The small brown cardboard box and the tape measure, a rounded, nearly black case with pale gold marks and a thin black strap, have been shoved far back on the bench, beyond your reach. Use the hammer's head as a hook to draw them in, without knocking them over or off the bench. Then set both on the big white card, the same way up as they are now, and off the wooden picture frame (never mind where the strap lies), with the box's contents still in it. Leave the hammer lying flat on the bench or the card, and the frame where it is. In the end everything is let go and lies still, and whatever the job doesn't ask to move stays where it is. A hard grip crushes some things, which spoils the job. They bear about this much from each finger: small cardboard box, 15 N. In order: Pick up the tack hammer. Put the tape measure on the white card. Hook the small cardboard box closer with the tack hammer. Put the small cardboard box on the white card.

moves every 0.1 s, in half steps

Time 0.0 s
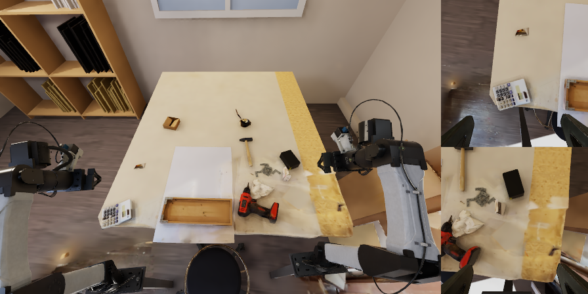C551 R601639344496589546600502506092 L380638329495587548600502507092

R480518513504500500500
R460536529509500500500
R463534521507502501500
R462534517508504503500
R459532525514506502500
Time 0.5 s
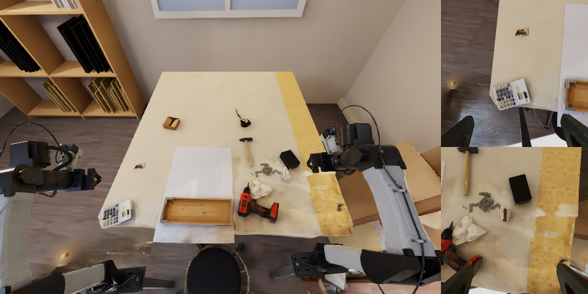C551 R594646350495586550600501508092 L380638329495587548600502507092

R449540527514506502500
R449546527512508503500
R451548528514510502500
R454546529514510502500
R453546527514510502500
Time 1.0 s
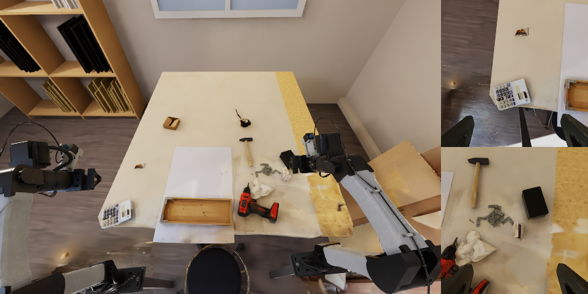C551 R582657358493581559600501509092 L380638329495587548600502507092

R454546529514510502500
R455548531512508501500
R456552533509508500500
R454560534509508500500
R454560534509508500500
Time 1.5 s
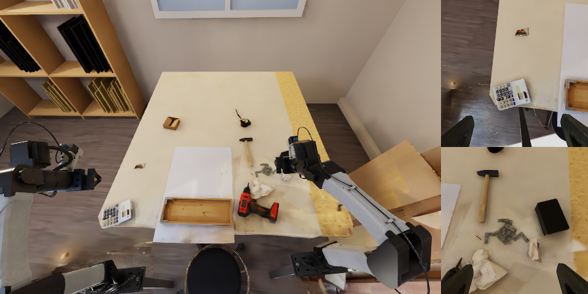C551 R570667366493574567600502509092 L380638329495587548600502507092

R453560532509508500500
R454560534511508500500
R453560532511508500500
R455560531510508498500
R454560534510508498500
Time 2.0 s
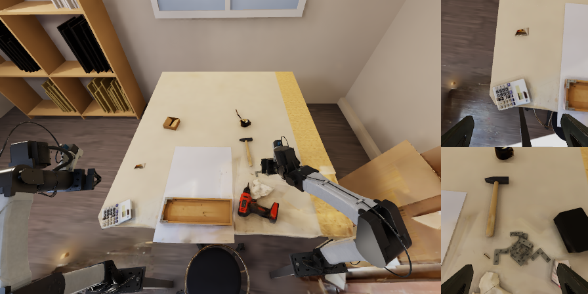C551 R558678374493567574600502508092 L380638329495587548600502507092

R456560533510508498500
R456562533510508498500
R455562531510506498500
R458556529510506498500
R473540518506506499500
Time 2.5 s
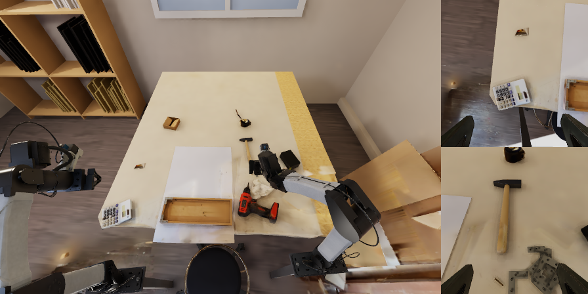C551 R547691382494561579600501508092 L380638329495587548600502507092

R479530516506506499500
R478520519509506500500
R474520520509504500500
R476518520507504501500
R478506521508504503500
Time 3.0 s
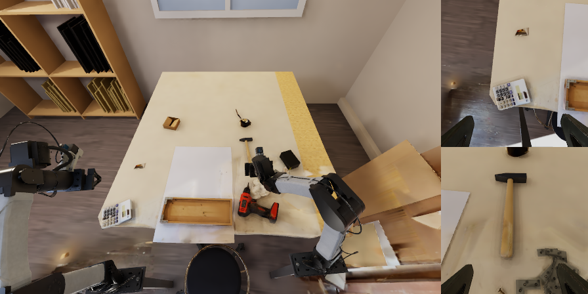C551 R544698384495559580600499507092 L380638329495587548600502507092

R478496521508504503500
R478492521511504504500
R478490521511504504500
R478494519508504503500
R480494520508502503500
